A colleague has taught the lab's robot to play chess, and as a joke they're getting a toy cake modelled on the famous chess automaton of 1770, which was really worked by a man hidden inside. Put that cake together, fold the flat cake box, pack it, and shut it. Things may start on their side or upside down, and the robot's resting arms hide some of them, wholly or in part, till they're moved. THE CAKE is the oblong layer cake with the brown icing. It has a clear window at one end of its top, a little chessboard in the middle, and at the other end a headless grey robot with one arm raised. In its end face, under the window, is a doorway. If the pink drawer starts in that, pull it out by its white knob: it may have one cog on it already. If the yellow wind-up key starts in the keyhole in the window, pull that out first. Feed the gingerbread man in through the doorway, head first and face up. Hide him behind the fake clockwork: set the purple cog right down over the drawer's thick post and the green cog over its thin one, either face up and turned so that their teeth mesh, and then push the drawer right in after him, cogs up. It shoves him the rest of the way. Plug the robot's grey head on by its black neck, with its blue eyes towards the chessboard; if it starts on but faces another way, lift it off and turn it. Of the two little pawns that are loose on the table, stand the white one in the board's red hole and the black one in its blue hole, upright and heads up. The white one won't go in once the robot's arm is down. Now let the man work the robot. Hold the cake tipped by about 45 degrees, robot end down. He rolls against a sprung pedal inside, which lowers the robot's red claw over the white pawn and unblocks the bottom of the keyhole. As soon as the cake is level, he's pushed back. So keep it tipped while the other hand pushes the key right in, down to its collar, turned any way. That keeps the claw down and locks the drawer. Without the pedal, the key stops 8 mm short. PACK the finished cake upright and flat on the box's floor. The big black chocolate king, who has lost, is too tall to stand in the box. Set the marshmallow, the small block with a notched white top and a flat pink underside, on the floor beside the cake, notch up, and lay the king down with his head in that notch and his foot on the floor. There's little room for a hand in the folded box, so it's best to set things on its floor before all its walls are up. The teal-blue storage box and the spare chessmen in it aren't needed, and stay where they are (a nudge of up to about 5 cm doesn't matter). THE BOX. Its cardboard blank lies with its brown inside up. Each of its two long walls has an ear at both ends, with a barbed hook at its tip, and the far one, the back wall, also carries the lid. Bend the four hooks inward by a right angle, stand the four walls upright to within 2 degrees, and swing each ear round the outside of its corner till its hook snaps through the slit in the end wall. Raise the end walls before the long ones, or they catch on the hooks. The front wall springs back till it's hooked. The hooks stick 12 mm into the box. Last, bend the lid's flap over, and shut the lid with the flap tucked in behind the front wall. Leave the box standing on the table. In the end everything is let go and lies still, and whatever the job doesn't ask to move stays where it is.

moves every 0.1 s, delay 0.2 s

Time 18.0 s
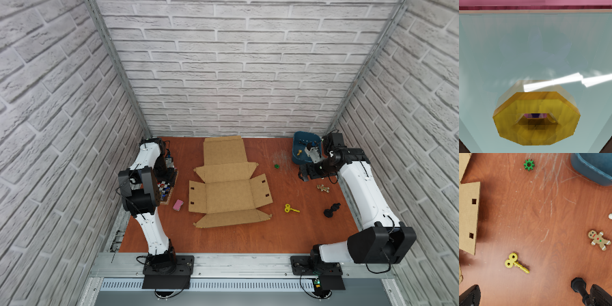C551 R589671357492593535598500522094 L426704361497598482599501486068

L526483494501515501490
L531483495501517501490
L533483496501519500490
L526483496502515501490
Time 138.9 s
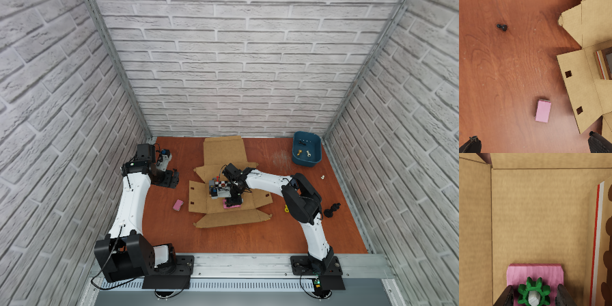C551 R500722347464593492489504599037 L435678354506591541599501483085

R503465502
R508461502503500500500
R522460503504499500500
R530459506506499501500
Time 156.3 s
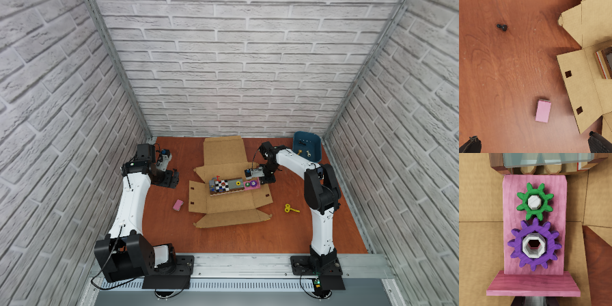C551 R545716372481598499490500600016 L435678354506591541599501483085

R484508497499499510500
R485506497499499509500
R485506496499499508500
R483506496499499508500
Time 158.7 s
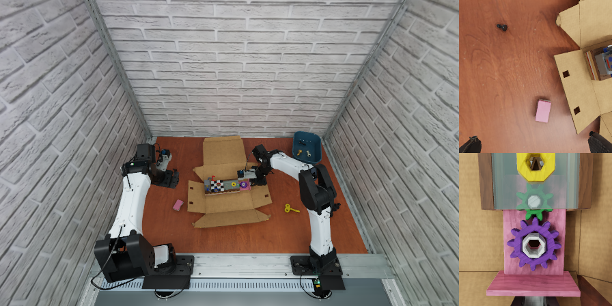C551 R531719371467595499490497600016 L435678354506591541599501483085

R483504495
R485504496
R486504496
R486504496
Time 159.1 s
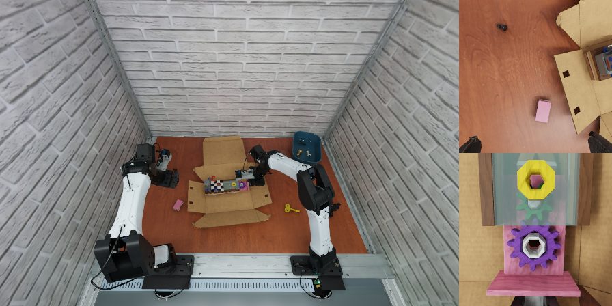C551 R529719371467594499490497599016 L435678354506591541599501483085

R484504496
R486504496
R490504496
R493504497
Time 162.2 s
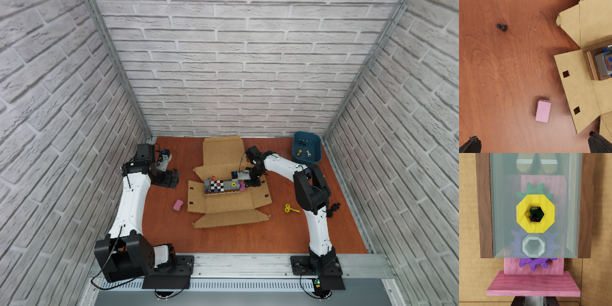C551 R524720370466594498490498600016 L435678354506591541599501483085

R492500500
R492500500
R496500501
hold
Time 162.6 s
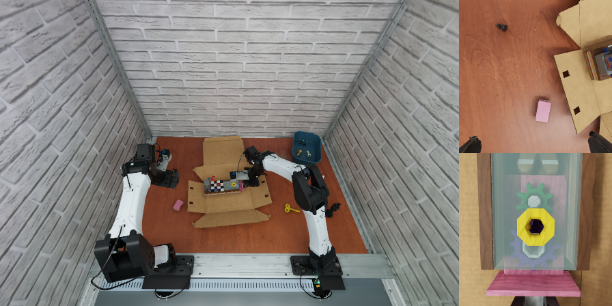C551 R522720370466594498489498599016 L435678354506591541599501483085

R502500501
R503500501
R503500502
R503500502
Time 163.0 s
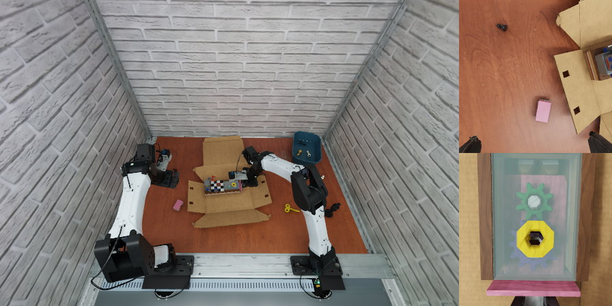C551 R520720370465594498489498599016 L435678354506591541599501483085

R503500502
R503500502
R503500502
R503500502
R503500502
R503500502
R502500502
R502500502
R502500502
R502500502
R502500502
R502500502
R502500502
R502500501
R502500501
R502500501
R502500501
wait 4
R501500500500500499514
R501500500500499499514
R501500501500499500510
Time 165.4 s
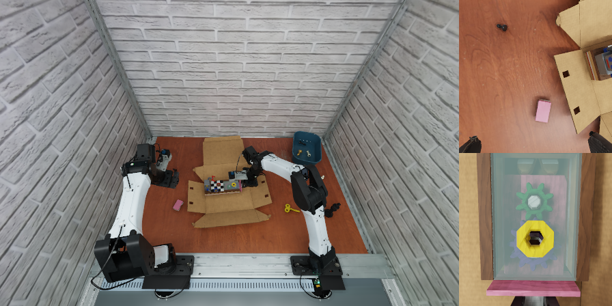C551 R521720370466594498490499599018 L435678354506591541599501483085

R500500500
hold
hold
hold
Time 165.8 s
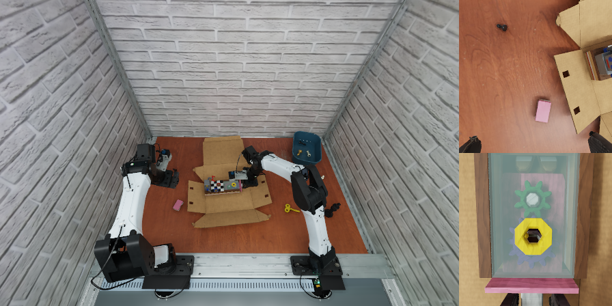C551 R521720370466594498490498599029 L435678354506591541599501483085

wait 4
R497500499
R495500498
R493500499
R492499500
R491498499
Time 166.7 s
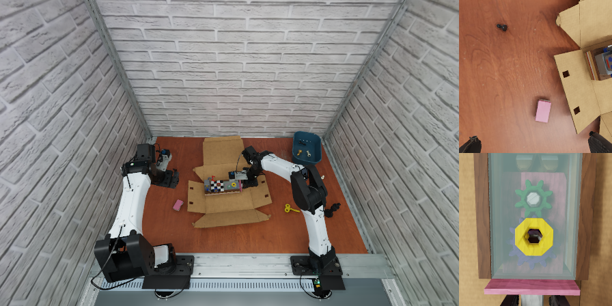C551 R521720370467594498489499599029 L435678354506591541599501483085

R490498498
R491498497
R492498497
R493498497
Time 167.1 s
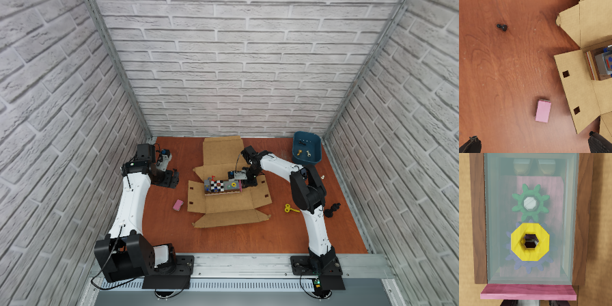C551 R520720371466594498489498599029 L435678354506591541599501483085

R494498497
R494498498
R494498498
R494498498
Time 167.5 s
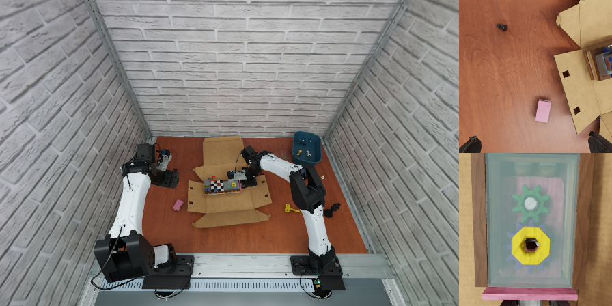C551 R520720371466594498489498599029 L435678354506591541599501483085

R494498498
R494499498
R495499498
R496499498
R497499498
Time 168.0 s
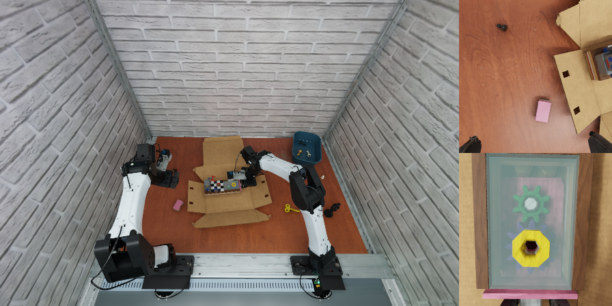C551 R519720371466594498489498599029 L435678354506591541599501483085

R497499498
R497499498
R497499498
R497499498
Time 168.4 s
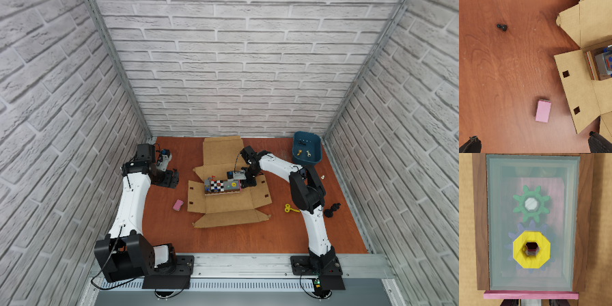C551 R519720370466594498489498599029 L435678354506591541599501483085

R498499499
hold
hold
hold
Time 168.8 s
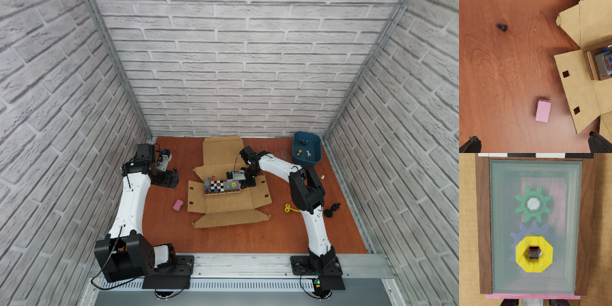C551 R518720370466594498489499599029 L435678354506591541599501483085

hold
R503493501 L506503502503507498500
R507486501 L513506504506514495500
R511476502 L519508506508520492500
R515467503 L522507508510523490500
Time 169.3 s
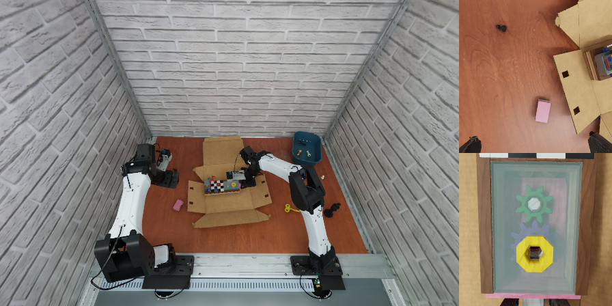C551 R518720370466594497489499599029 L435679354508591542598500481085

R520461502502504501500 L524504510512525490500
R526458501503508501500 L525504511513526489500
R533458498504515502500 L526505511513527489493
R539464493503521502500 L526506511513527489493
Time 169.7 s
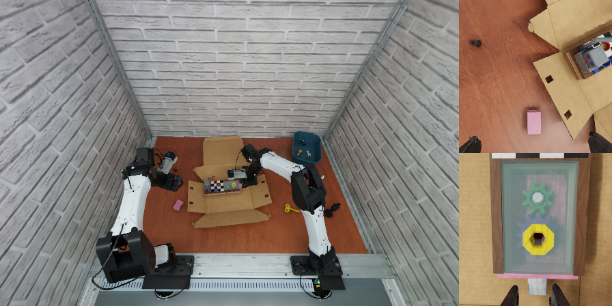C551 R521715369467594496491501600029 L440682355524586544592494462085

R542471491503526501500 L527508510512527488487
R542474496504528501500 L527508509512527488490
R541474499505530501500 L526507509512527488486
R541474501506530501500 L526506508513527487490
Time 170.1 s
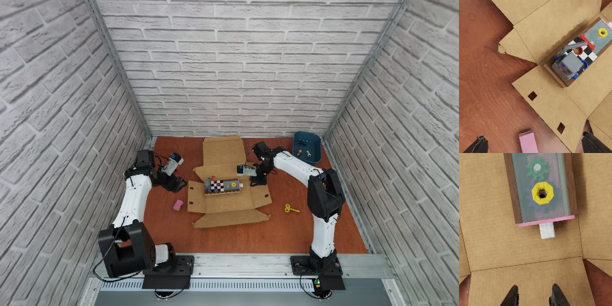C551 R531706365465594501509502600029 L447684358543579544580490440072

R542474500506531501500 L526506507513527487486
R542475500506530500500 L526505505513527487490
R543476499505531500500 L526505504513526487489
R543477499505531500500 L527503505513526486494
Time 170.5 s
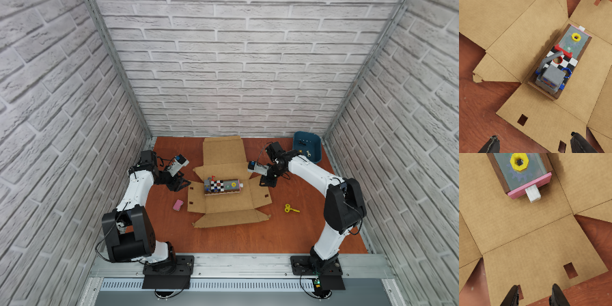C551 R543699363466593512537501593029 L453688361561570538562489422054

R544478497505531500500 L527500506514526486500
R545478496505530499500 L528498506514527486500
R545478495504530499500 L528497504513527486500
R546479493503531499500 L528498501512527485500
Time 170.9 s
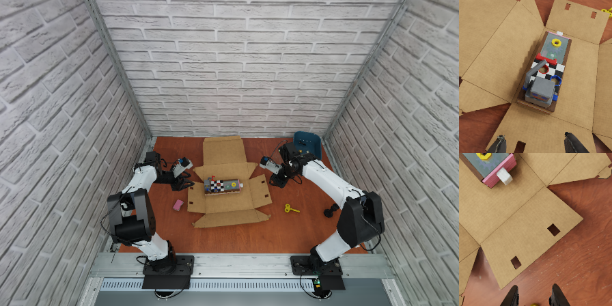C551 R554692361470593523562500579029 L459692363575560528541491409046

R546481491502531499500 L523507498509521487500
R546483489502531499500 L519516495506516488500
R535488492502522498500 L513512493503510491500
R532489492502520498500 L509504495502506492500
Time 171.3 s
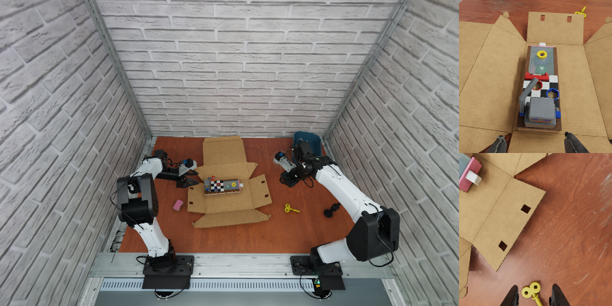C551 R565686359477592533581500558029 L465696366585550515517500402046

R530491493502519498500 L507497495500503494500
R532490493502519498500 L506495495499502494500
R527491494503516498500 L506495495497501494500
R523492494502513498500 L506495495497501494500
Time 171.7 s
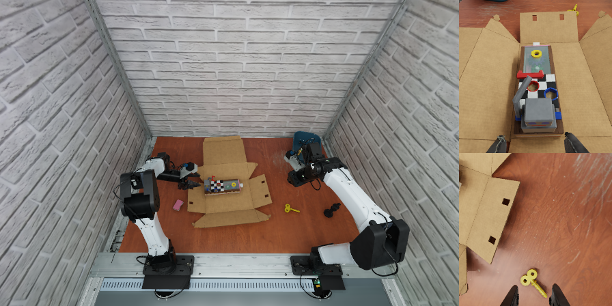C551 R573682357482592536591501542029 L466699366587548512511504401046

R521493495502512497500 L506496495496501494500
R521493495503511497500 L506496495496501495500
R520491497504510497500 L506496495496501495500
R519490497504510497500 L505496495496501495500
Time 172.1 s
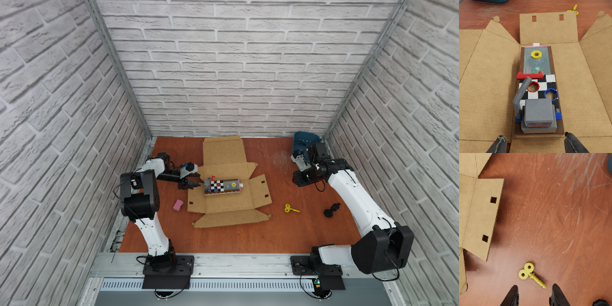C551 R577681356486592537595502531029 L466699366587547512511504401046

R518491497504510497500 L506496495496501495500
R518491498504510497500 L506496496496500495500
R517490499504508497500 L505496496496500495500
R515491499504506497500 L505496496496500495500
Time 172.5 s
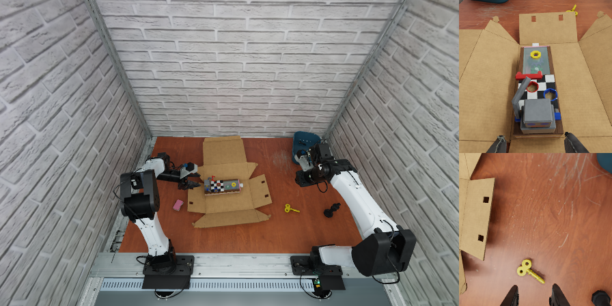C551 R580680355488592537597502524029 L466699365587547511511504401046

R512491500505504497500 L505496496497500495500
R510491501505504497500 L505496496497500495500
R510491502505503497500 L505496496497500495500
R510491502505503497500 L506496496497500495500
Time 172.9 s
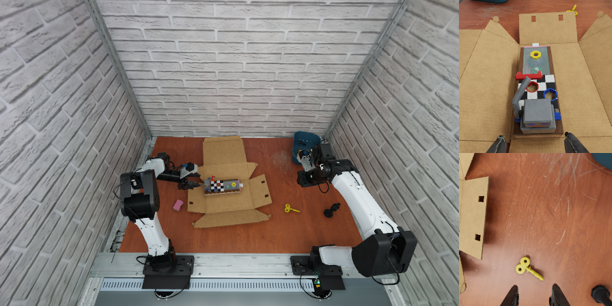C551 R581680354490592537598502521029 L466699365587547511511504401046

R510491502505503497500 L505496496496500495500
R510491502505503497500 L505497496496500495500
R510491502505503497500 L505498496496500496500
R510491502505503497500 L504498496496501496500
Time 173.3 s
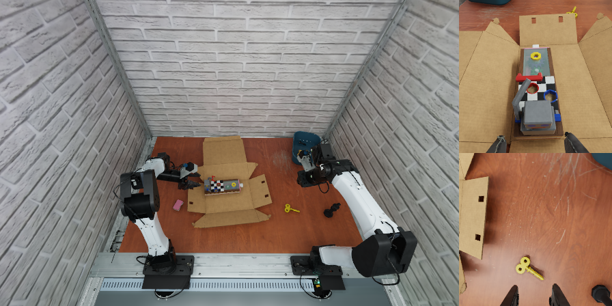C551 R581680354490592537598503521029 L466698365588546512511504401046

R510491502506503497500 L504498496496501496500
R508492503505503498500 L504498496496500496500
R505494503504502498500 L504498497497500496500
R504498503502501499500 L504498497497500497500
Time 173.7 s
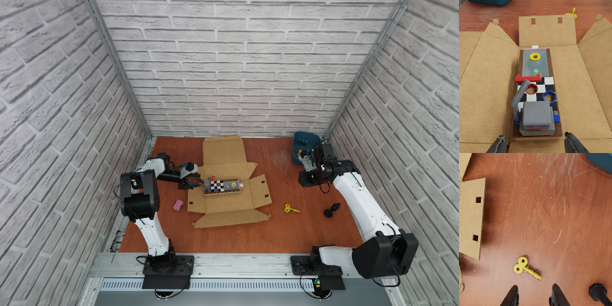C551 R583678354492592539598501519029 L467698365588546511511503401046

R503498503 L504498497497500497500
R503498503 L504498497497500497500
R502498503 L504498497497500497500
R502498503 L504498497497500497500
R502498503 L504498497497500497500
R502498503 L503499497497500497500
R502498503 L502499497498500497500
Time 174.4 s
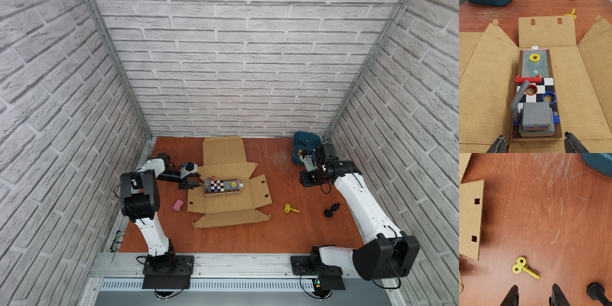C551 R583678354492592539598500519029 L467698365588545511511503401046

R502498503 L501500497
R502498503 L501501498
R501498503 L500502497
R501499502 L500502497
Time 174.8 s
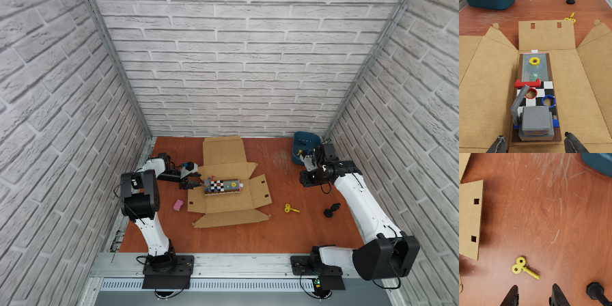C551 R584678354492591540598500518029 L467697365589544511511503401046

R500499502 L500502497
R500499502 L500502497
L502505498
L506511499498499500500
L512518501
L516523503499498501500
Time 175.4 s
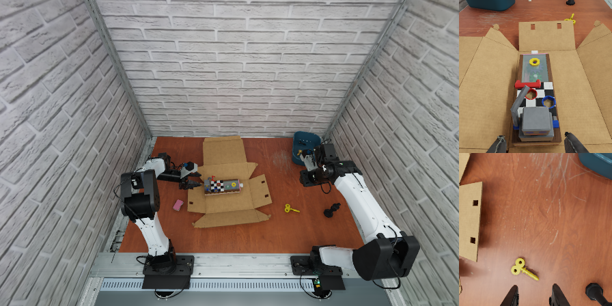C551 R584678354493591540598500518029 L468697365589543511511502401046

L516521507
L511516509502497501500
L505510509502497501500
L500505508503497501500
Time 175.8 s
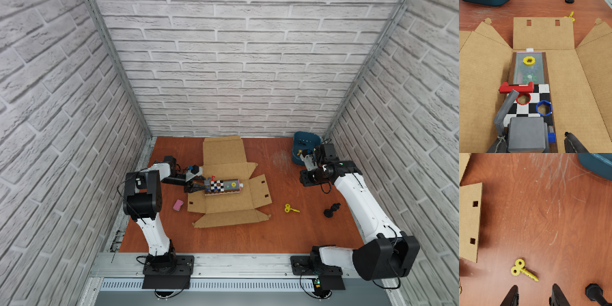C551 R584678354493591541598500518029 L473703363590543510511499401046

L498503506502498501500
L498502504
L498502503
L498502503
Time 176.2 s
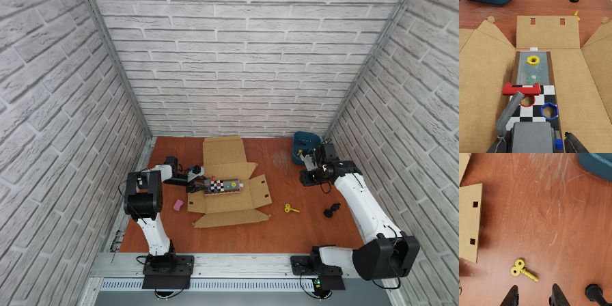C551 R584678355493591541598500518029 L474705365590543512513500401046

L498502503
L498502503
L498502503
L499502502
L499502502
L499502501
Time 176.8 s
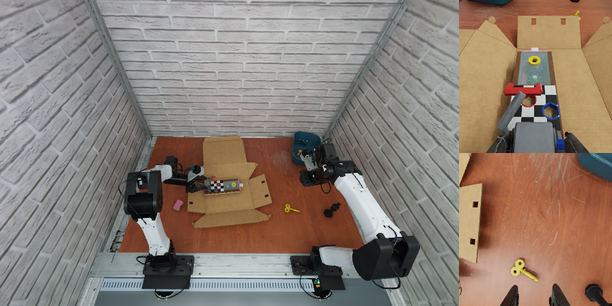C551 R584678355493591541598500518029 L474704365590543512513501401046

L499502500
L499502500
L499502500
L499502500
L499502500
L499502500
L499502500
L499502500
L499502500
L499502500
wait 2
L500501499500500501495
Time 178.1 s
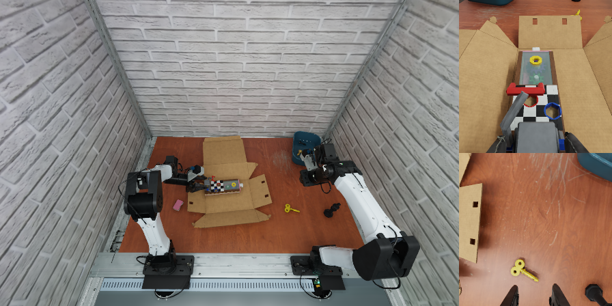C551 R584678355493591541598500518029 L474705366589543513513501401046

L500501499500500501495
L500500499500500500490
L500500500500500500490
L500500499500500500490
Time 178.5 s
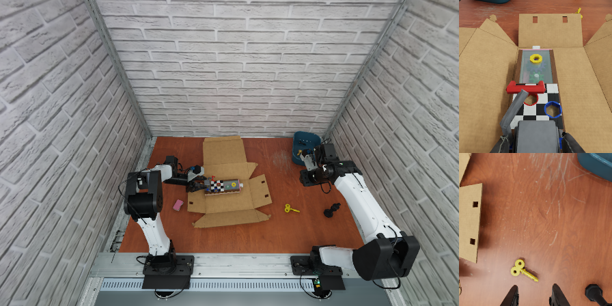C551 R584678355493591541598500518029 L474705366589544513513501401040

L500500499500500500490
L500500499500500500490
L500500499500500500495
L500500499500500500495
